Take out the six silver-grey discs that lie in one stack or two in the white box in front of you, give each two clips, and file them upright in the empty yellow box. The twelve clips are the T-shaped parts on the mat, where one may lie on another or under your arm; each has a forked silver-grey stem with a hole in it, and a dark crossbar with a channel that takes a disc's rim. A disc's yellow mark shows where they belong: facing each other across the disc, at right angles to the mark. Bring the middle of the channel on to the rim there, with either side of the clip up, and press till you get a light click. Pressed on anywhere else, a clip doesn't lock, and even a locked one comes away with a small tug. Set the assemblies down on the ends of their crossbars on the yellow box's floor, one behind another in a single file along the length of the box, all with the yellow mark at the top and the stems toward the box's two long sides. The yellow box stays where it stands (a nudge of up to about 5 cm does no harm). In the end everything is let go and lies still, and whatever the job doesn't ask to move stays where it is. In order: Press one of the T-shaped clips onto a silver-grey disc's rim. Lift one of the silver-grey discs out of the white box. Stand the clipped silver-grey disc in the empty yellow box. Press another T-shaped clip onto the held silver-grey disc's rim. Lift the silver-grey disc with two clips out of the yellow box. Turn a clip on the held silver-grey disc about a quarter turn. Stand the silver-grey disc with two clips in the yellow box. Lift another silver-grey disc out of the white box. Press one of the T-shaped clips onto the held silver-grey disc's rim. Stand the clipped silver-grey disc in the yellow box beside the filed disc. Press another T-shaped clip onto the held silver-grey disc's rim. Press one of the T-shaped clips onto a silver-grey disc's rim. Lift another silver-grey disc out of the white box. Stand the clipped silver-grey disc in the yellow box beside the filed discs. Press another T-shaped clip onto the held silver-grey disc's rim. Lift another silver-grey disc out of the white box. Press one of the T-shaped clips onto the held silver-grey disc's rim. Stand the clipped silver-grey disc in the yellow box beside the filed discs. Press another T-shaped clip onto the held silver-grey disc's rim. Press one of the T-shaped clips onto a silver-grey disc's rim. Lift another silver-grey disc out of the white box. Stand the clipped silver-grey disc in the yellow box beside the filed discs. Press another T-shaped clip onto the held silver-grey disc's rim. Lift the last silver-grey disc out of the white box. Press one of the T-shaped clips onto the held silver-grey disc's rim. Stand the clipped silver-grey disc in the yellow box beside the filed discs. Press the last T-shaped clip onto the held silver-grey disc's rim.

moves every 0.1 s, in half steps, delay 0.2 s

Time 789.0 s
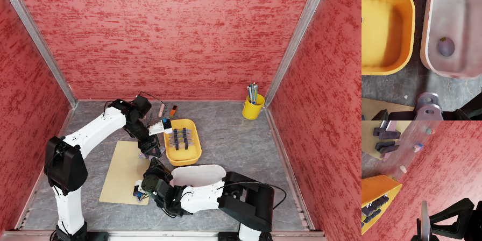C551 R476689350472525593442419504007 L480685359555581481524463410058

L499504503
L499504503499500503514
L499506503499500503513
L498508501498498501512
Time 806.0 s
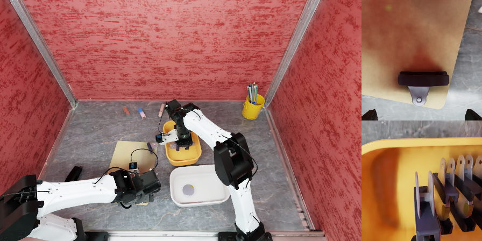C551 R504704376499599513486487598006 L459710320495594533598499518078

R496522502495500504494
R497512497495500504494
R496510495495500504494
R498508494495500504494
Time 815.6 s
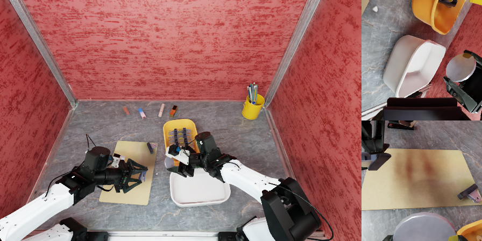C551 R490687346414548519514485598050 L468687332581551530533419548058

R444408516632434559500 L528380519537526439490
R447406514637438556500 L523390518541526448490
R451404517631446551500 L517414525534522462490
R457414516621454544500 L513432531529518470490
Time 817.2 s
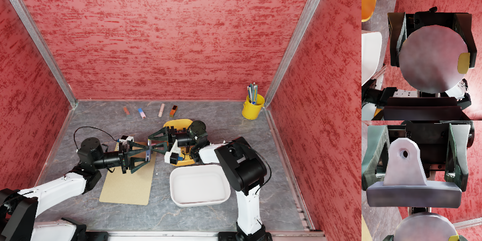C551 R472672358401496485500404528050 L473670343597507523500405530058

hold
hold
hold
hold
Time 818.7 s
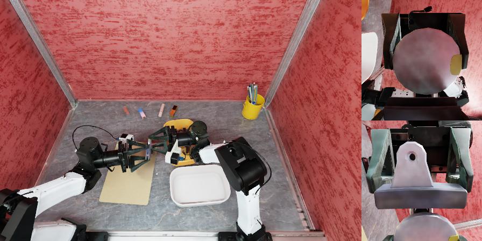C551 R472671357401494484502404526050 L473668344597505523499404528058

R496498485498492501500 L498502512505492502490
R497498482499492498500 L497504514503490503490
R495500478499492498500 L495504519503484503490
R494500472501488497500 L492506523502482504490
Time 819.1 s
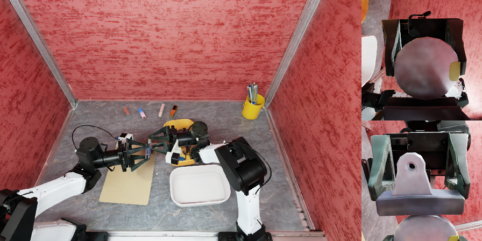C551 R473670356402494484502403526050 L473668345597505525498404526058

R497500467502482499500 L488508529501482502490
R494498466502480499500 L490512528499486503490
R491498465502478499500 L493514529499488503490
R492500471502484499500 L493514525497488503490
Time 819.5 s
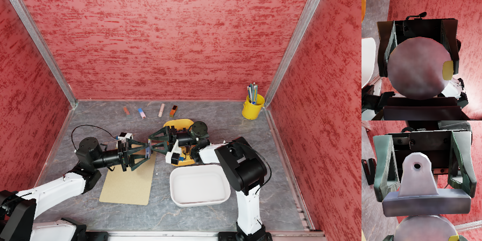C551 R473670356402494483502404527050 L473667345596504526498403524058

R495500478504488498500 L493512520497488503490
R496498480504490498500 L493512518497488503490
R496498480504490498500 L493512518497488503490
R495498478504490498500 L493512518497488503490
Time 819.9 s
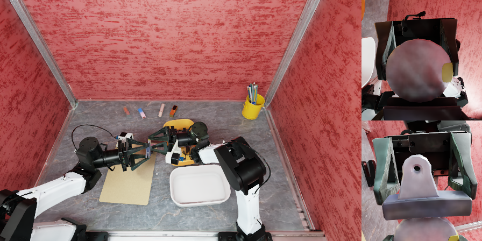C551 R472670356402493483502404528050 L473667345597504525498403524058

R496498480504490498500 L493512518497488503490
R496498480502490499500 L493512518497488503490
R496496480502490499500 L493512518499488503490
R498496479502490499500 L493510518498490501490
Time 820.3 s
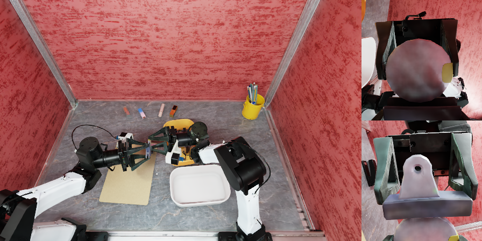C551 R472670356402493483502404527050 L473668345597505526498403524058

R499496483502490499500 L493508518498490501490
R501496487502492499500 L493504514500492500490
R501496487502492499500 L493504514500492500490
R501496487502492499500 L497504514500490500490
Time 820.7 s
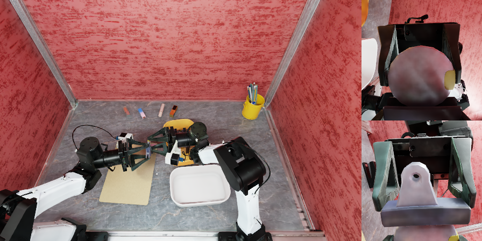C551 R472670355402494482501404527050 L473668345596506527499403525058

R501496487502492499500 L499504513500490500490
R501496487502492499500 L502504514500490500490
R502496490502494499500 L504502509501492497490
R498496486503490501500 L504504514501492497490
R496494480503484501500 L501504517501494497490
R498496479504490498500 L496504517500488500490
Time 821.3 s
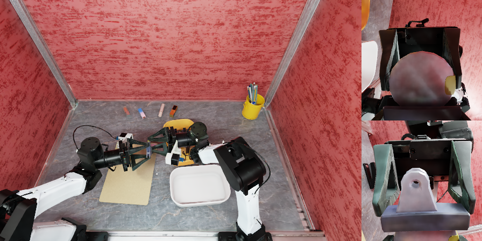C551 R472670355402494481501404527050 L474669346596506529498403525058

R501498478504496498500 L493508518498482501490
R499502483 L495510513496488502490
R497500488 L499506507497496499490
R496496491 L498504510
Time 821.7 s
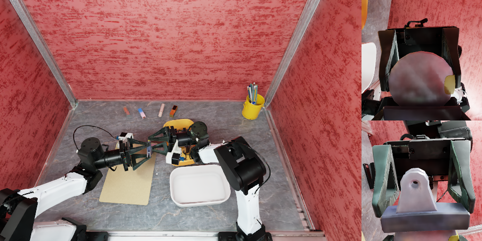C551 R473670355402494481501404527050 L474668346595505529498403524058

R496496491 L498502510
R495496489 L498502510
R495496489 L498502510
R495496489 L498502510
R495496489 L498502510
R496496491 L498502510
R496496491 L498502510
R498498496500498500516 L499502503
R502502504500500500516 L500498496500500500490
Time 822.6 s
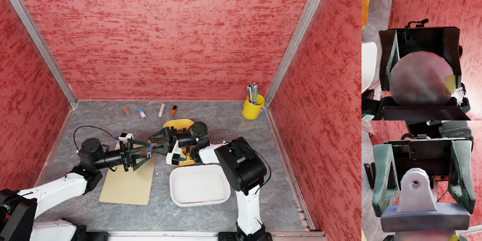C551 R473670355402494481500404527050 L474669346595506529498403525058

R500502504500502500511 L501498493
R499498513501506502500 L504500483497508499490
R519500518496508502500 L504500485497508499490
R540500522493508499500 L504500485497508499490
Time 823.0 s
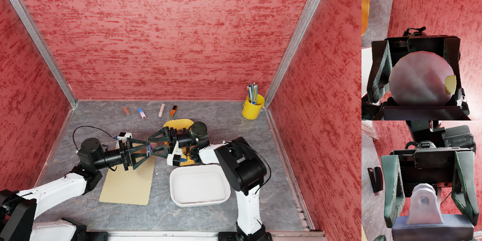C551 R473671353403495477499404527064 L474668347594506533497403524058

R552504525471514493500 L505508487497504503490
R557506526449518487500 L507514486497500508490
R541502530415528480460 L510524483499498513490
R524502535392534472460 L513528479500498520490
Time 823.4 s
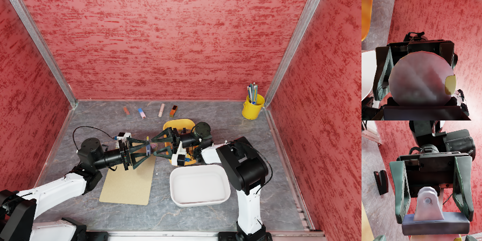C551 R478672352403497475495405532065 L473669349593507536498403525058

R512512538372540466472 L514544481499496529490
R510528548358548459492 L511554485497492534490
R512548554353556452495 L508556488498492540490
R515564555351562446500 L506552489499492544490
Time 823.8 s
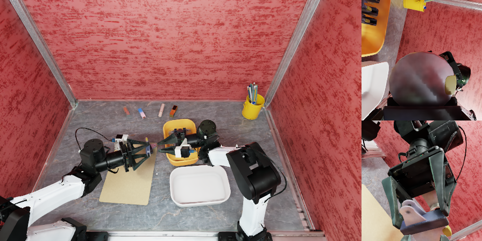C551 R482669351402500481486429569021 L472674350587518545506404526058

R518566551356562444500 L509542490501496543490
R518558547364562443500 L510538487504500544490
R519550540373560441500 L510536487504502544490
R522548530376558440500 L512536486504504546490
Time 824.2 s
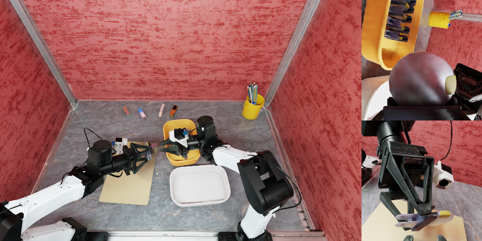C551 R483672354401515494492490599018 L472682350577537553525407528058

R525550522379558436500 L512536488504506546490
R529552516382560433500 L512540488503508549490
R531556511385558430500 L515544489502510551490
R534566507385558425500 L517542488502512551490
